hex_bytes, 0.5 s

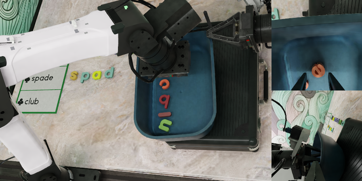R -74 647 462, -99 4 17, 8 97 23, 0. L -169 688 419, 4 97 24, 99 0 -13, 37. Camera 779, -32 83 46, 93 36 0

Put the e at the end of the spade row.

800800800800800800FFF8088068037FB7F77FFA06
